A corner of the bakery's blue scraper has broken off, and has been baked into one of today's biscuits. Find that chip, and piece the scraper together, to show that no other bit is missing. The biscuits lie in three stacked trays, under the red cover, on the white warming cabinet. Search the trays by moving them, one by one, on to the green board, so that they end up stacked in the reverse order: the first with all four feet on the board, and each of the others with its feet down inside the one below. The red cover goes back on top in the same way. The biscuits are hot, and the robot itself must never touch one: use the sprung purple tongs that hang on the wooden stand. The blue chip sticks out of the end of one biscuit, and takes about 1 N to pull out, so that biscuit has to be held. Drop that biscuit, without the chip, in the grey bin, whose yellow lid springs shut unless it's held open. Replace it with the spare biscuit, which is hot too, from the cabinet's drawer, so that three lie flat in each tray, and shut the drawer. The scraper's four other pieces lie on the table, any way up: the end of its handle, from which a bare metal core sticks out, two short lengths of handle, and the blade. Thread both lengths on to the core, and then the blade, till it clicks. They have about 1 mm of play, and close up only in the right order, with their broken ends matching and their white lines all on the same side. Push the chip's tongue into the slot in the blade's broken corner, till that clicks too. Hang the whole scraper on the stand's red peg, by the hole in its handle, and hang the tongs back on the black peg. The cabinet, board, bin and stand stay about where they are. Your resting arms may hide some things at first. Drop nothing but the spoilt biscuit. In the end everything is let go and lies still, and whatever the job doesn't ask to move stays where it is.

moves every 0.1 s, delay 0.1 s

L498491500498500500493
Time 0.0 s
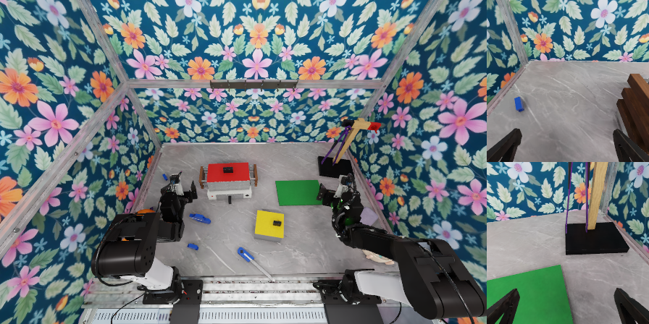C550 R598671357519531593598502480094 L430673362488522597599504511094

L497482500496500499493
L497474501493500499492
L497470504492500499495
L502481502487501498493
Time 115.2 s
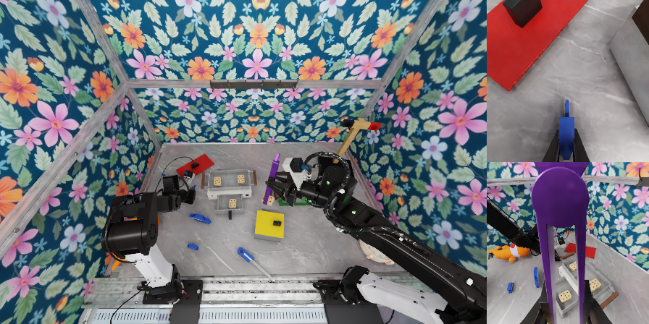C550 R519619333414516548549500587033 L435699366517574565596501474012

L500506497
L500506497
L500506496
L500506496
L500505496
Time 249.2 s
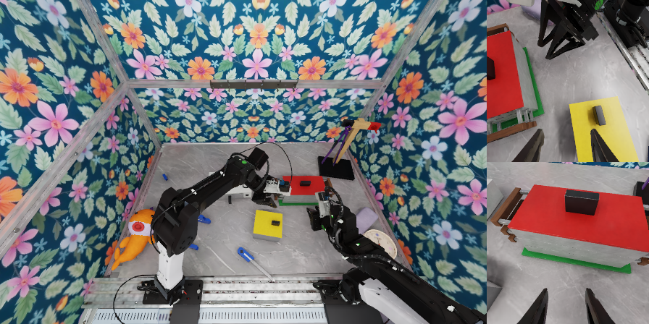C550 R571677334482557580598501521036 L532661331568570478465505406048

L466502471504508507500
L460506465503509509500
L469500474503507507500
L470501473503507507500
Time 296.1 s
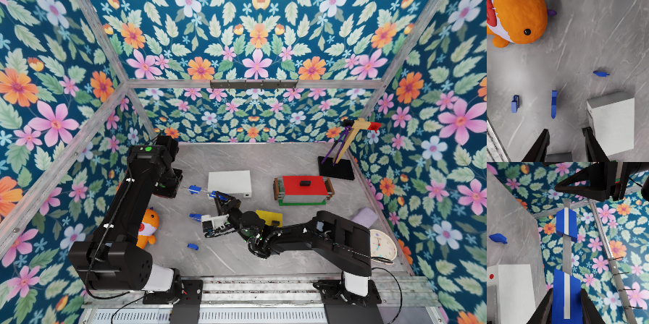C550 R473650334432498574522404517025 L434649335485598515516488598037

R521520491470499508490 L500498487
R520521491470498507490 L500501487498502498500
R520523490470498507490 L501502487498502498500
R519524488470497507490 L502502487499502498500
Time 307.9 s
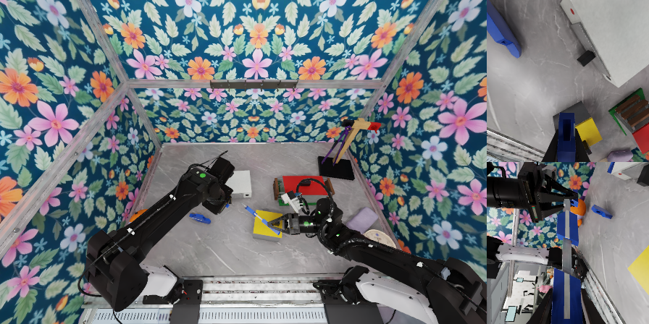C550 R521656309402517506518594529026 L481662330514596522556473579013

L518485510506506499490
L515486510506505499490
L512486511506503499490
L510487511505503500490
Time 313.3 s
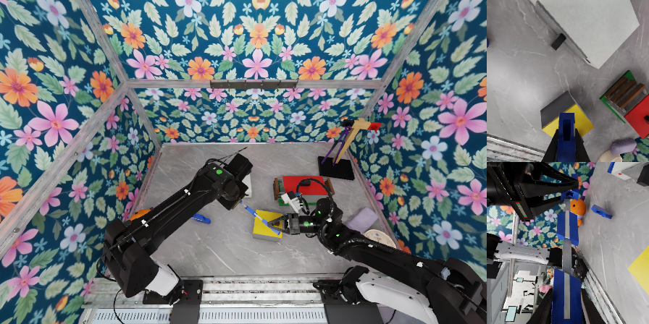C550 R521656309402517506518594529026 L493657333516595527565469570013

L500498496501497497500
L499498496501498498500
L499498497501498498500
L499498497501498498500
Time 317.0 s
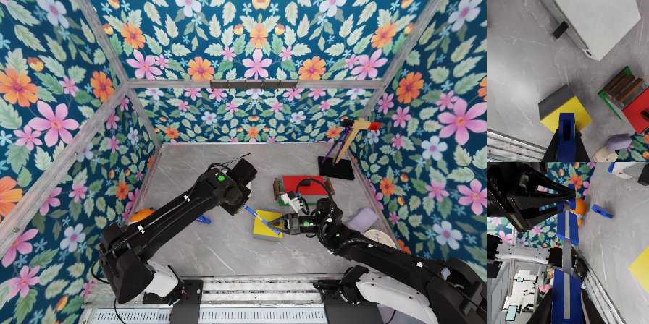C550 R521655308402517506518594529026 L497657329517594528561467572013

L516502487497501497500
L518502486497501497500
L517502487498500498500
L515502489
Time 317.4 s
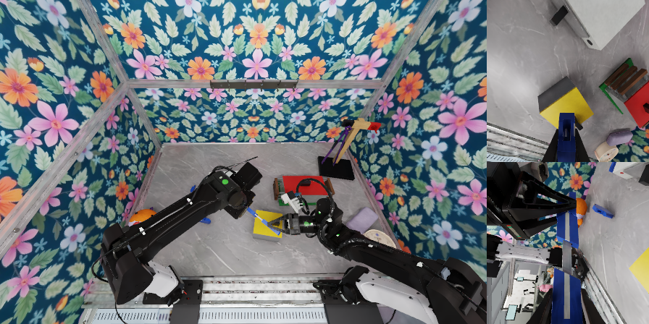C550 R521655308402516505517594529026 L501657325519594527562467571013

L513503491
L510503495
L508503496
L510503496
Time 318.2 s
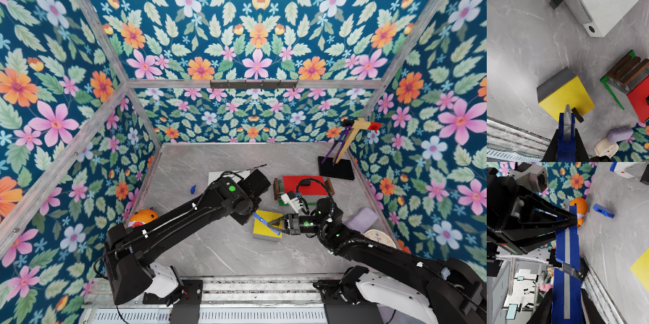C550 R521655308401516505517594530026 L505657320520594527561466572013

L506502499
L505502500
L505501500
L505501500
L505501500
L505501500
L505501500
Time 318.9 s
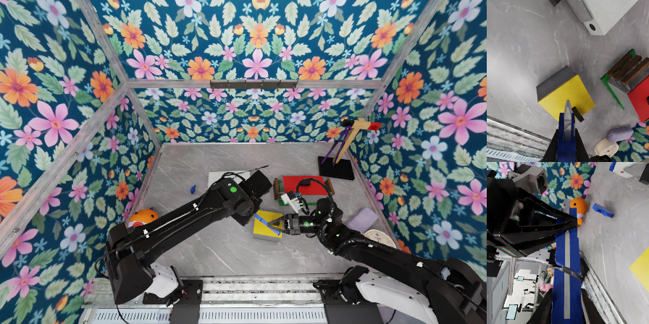C550 R521655308402517505517594529026 L506657320520594527561467572013

L505500500
L504499499
R500498499 L502498499
R500498499 L501498499
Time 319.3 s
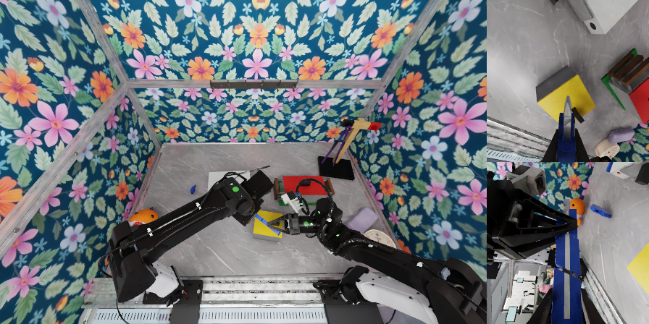C550 R521656309402517506519594528026 L507658320519594527561467572013

R500498499 L501498500
R500498499 L501498500
R500498498 L501498500
R500498498 L501498500
R500497498 L501498500
R500498498 L501498500
R500498498 L500498500
R500498498
R500498498
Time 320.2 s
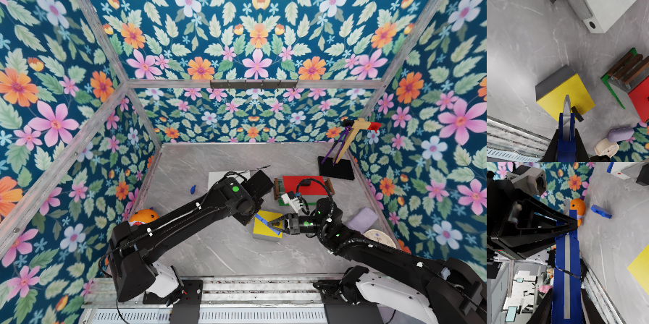C550 R521656309402517506518594529026 L507658320520594527561467572013

R500499498
R500499498
R500498498
R500499498
R500499498 L500499500499500499525
R500499498 L500499500499500500525
R500498497 L499500500500500500515
R499497497 L496503500
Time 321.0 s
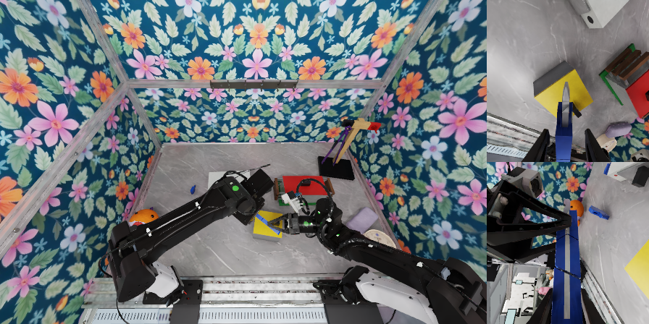C550 R521656309402518508520594528026 L508656320522594525561466572037

R499496497 L495505500
R499496497 L494505500
R499496497 L487497503500499503500
R499496497 L479488506500499503500
R499496497 L471479507501499503500
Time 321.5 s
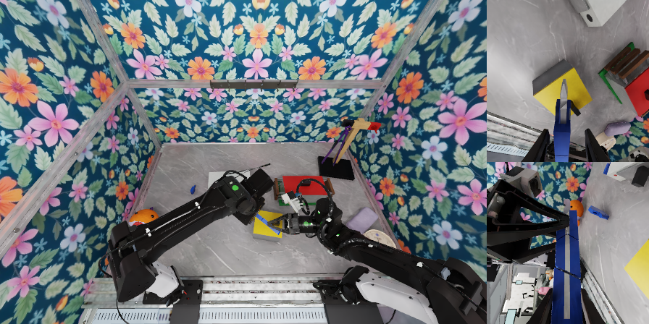C550 R521656309402518508520594528026 L508656320523594525561466572037

R500496497 L465475506501499503500
R500496498 L458477502499498504500
R500496498 L452482501497497505500
R499496497 L455489499496497505500
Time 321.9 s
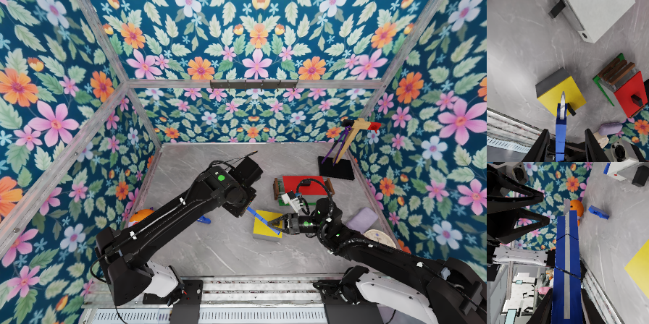C550 R521656309402518508520594528026 L500648324522594526558466574037

R499496497 L454497497494496506506
R499496498 L453502497493494506506
R500496498 L449504498492492506500
R500496498 L462504496494495506500
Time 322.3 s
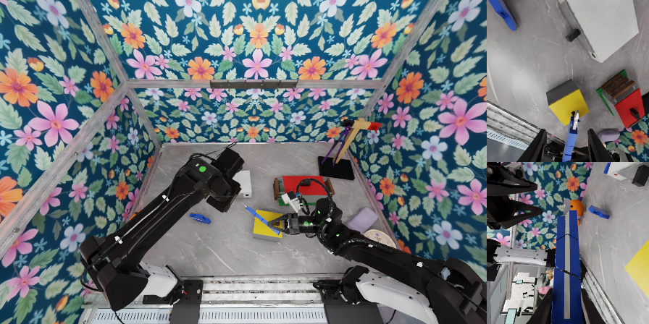C550 R521656309402518507520594528026 L487645326518596523552471580043

R500496498 L464511495493495506500
R499496498 L462519495491493506500
R499496498 L455525498490490507500
R499496498 L464522495492493506500
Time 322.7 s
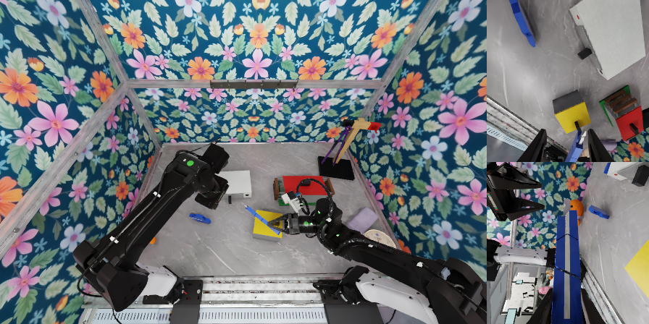C550 R521656309402518507520594528026 L476647327514597519545477586043

R500496498 L469525494492495506500
R500496498 L470530495492494505500
R499496498 L464537497491491506500
R499497498 L472529498494494505500
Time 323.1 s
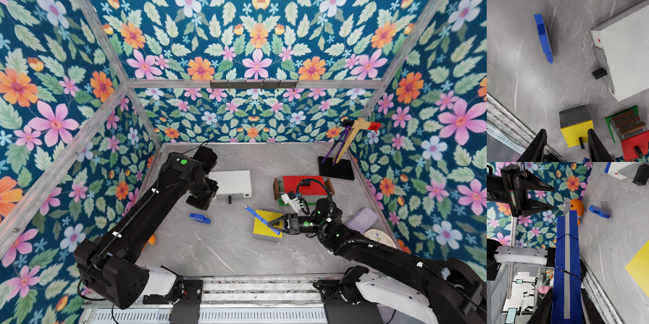C550 R521656309402518507519594528026 L467654327509599511538486592043

R500497498 L477531499495495504500
R500497499 L477537500495495504500
R500497499 L474543500493494505500
R500497499 L479536500494495505500
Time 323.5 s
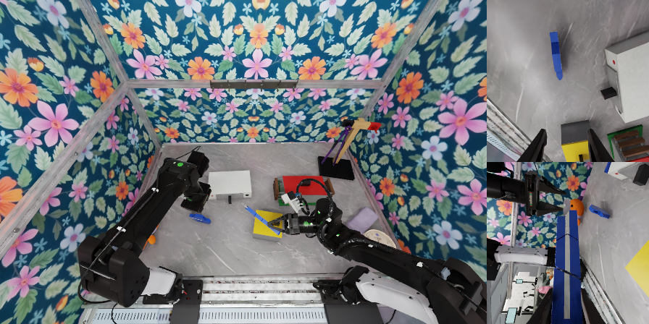C550 R521656309402518507519594528026 L460662327506600507531492595043

R500497499 L484533501496497504500
R499497498 L486530500497498504500
R499497498 L485530498496498504500
R500497499 L487528498496498504500
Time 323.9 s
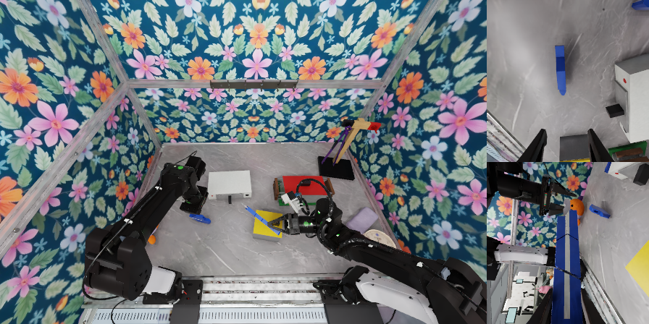C550 R521656309402518507519594528026 L456670328505600504527495596043

R500497500 L488525497496499504500
R500497499 L488522496496499504500
R499497499 L488520495497499504500
R500497499 L488520494496499504500
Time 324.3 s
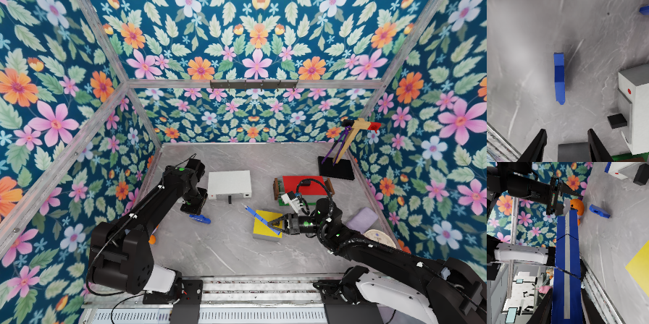C550 R521656309402518507519594528026 L455675329504600503525496597043

R500497499 L488520493496499504500
R500497499 L488520494496499504500
R499497499 L489518493496499504500
R500497499 L490515492496500504500
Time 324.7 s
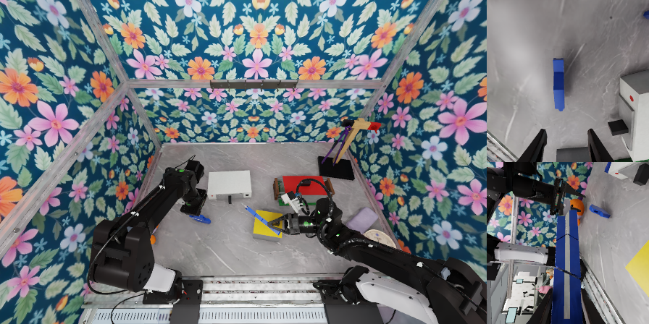C550 R521656309402518507519594528026 L454677330504600503524496597043

R500497499 L491512492496500504500
R500497499 L491512491496500504500
R499497499 L491512491495500504500
R500497499 L491512491495500504500
R500497499 L491512490495500504500
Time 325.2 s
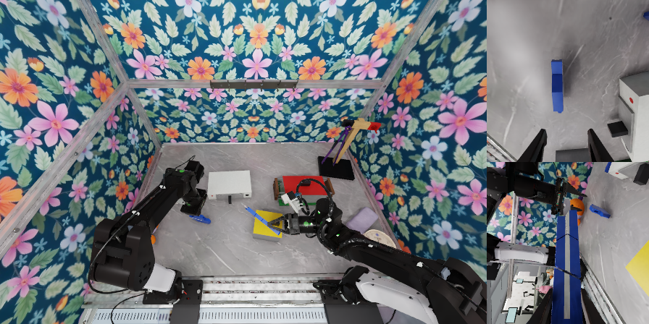C550 R521656309402518507519594528026 L454678330504600504524495597043

R500497499 L491511491496500504500
R500497499 L491510491496500504500
R500497499 L491510491496500504500
R500497499 L491510490496500504500
R500497499 L491510491496500504500
R500497499 L491510491496500504500
R500497499 L491510491496500504500
R500497499 L491510490496500504500
R500497499 L491510491496500504500
R500498500 L491509492496500504500
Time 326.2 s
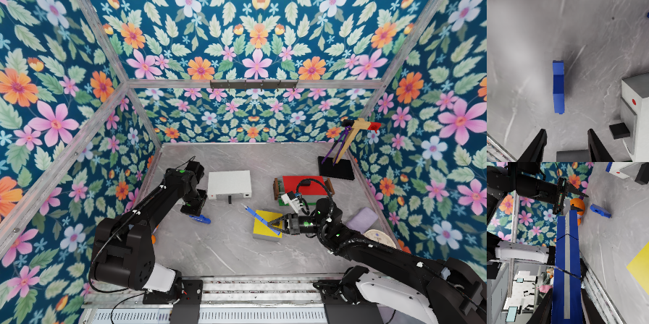C550 R521656309402518506519594528026 L454679330504600503524496597043

L492507493497500504500
L492507493497500504500
L492507493497499504500
L493507493497499503500
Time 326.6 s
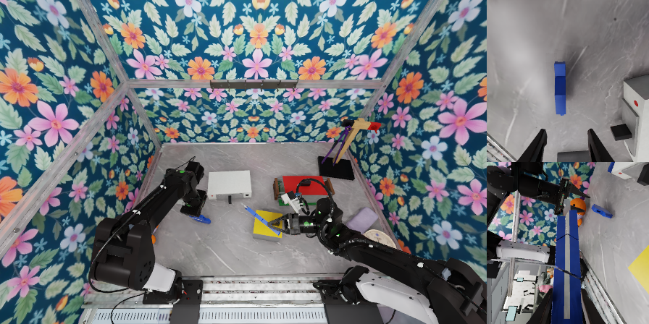C550 R521655308402517506518594529026 L453679329504600502524497597043

L493507493497500503500
L493507493497500503500
L493507493497500503500
L493507493497499503500
L493507493497499503500
L494506495497500503500
L495505496498500503500
L495505496498500503500
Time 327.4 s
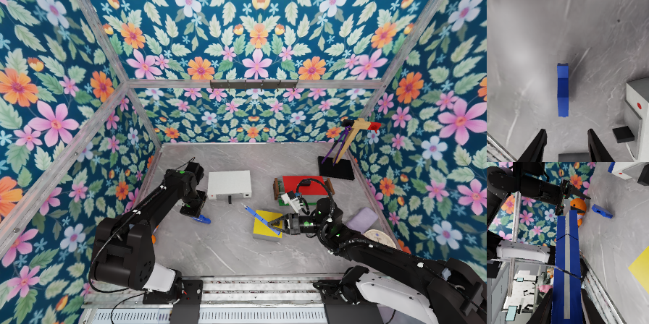C550 R521655308402517506518594529026 L453680329503600502524498597043

L495504496498500503500
L495504496498500502500
L496515496498500502500
L496524496498500502500
L496525496498500502500
L497524499
L498519502
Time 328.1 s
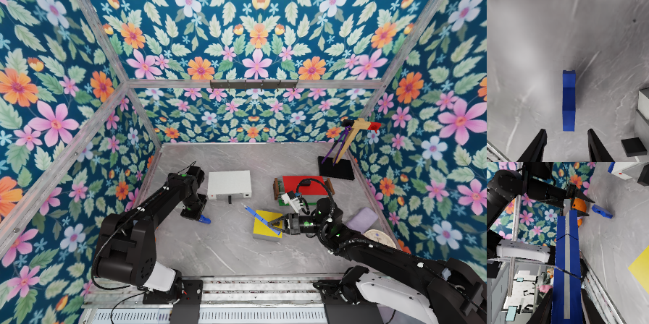C550 R521655309402517506518594529026 L452685328502600499524500597043

L498519501
L498516500
L498514500
L498513500
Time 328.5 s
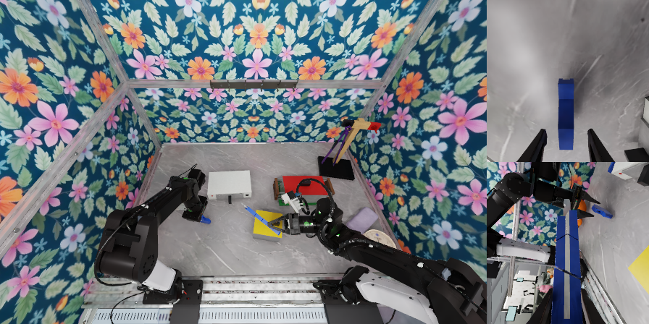C550 R521655309402517506518594529026 L452689328502600500524499597043

L498513498
L498514497
L498513497
L498511497
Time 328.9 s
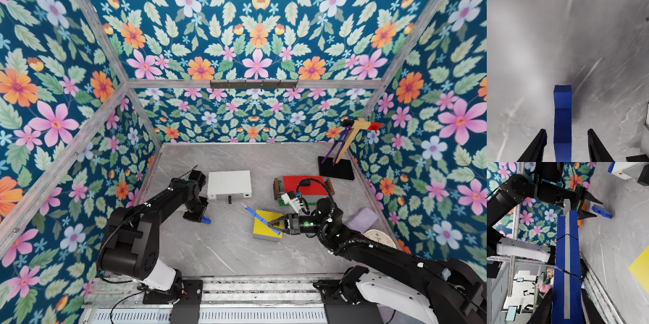C550 R521655309402517506518594529026 L452692329502600501524499597043

L498508497
L498506497
L498505496
L498505495
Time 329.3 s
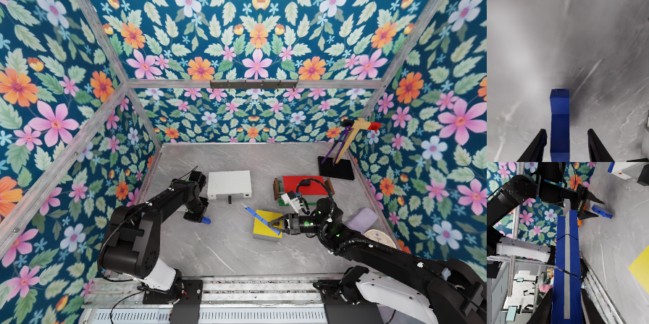C550 R521655309402517506518594529026 L452693329503600501524498597043

L498505495498500502500
L498505495498500502500
L498505495498500502500
L498505495498500502500
L497505495498500502500
L497504496
L498502497
L499501498
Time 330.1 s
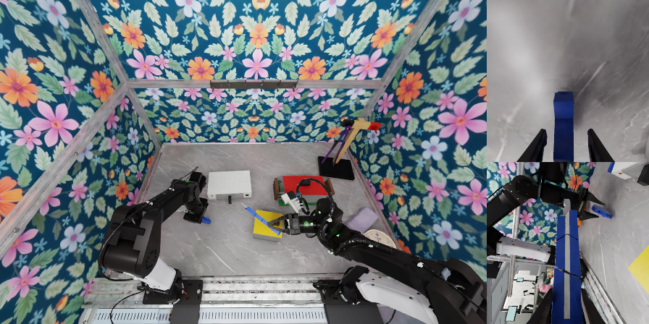C550 R521655309402517506518594529026 L452694328502600500524499597043

L499501498
L499501498
L499501498
L499501498
L499501498
hold
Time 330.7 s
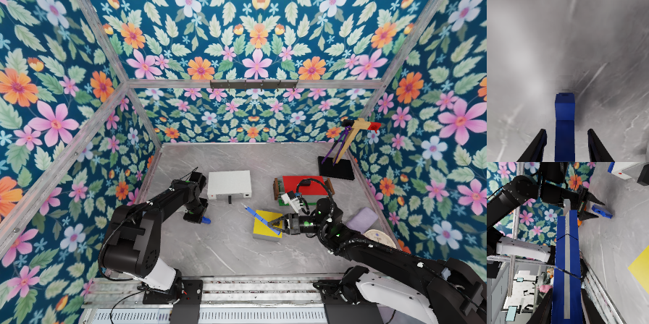C550 R521655309402517506518594529026 L452694328501600500524500597043

hold
hold
hold
L500500500500500500460
L500500500500500500460
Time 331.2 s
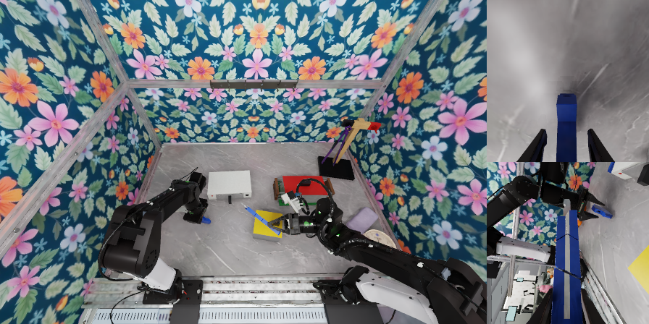C550 R521655309402517506518594529026 L452694328501600500524500597032

L500500500500500500479
L500500500500500500489
L500500500500500500488
L500500500500500500488
L500487500
L501474500500501500490
L502465501501506500490
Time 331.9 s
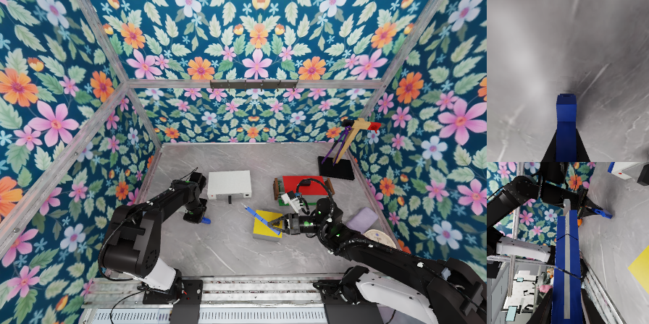C550 R521655309402517506518594529026 L451694328501600499524501597013

L503457504503510500490
L505461504504518500490
L506467501503523500490
L506474501502527500490
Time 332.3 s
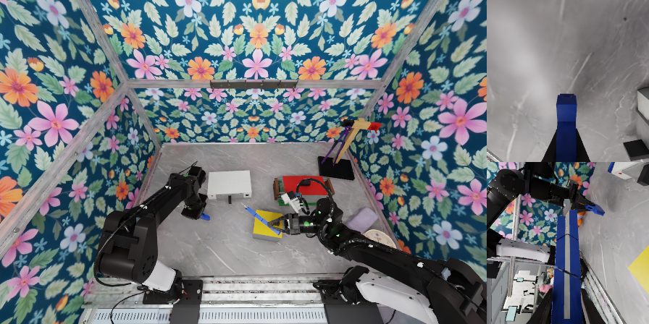C550 R521655309402517506518594529026 L452685329501600501532499595013

L507476502503529500490
L507477504505530500490
L508477505505530500490
L508477506506530500490
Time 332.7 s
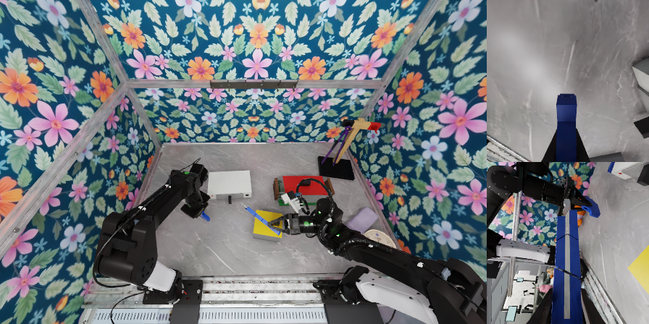C550 R521655309402517506518594529026 L454682329501600500556500583013

L508476508506530500490
L508477508507531500490
L508477508507531500490
L508478508507531500490
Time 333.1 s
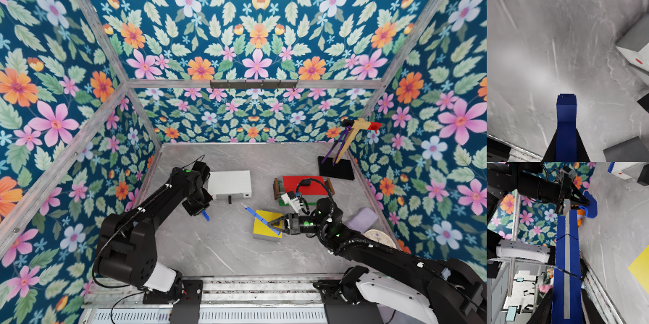C550 R521655309402517506518594529026 L456679330501600502576498565013

L508478508507530500490
L509478509508530500490
L509477509508531500490
L509477509508531500490
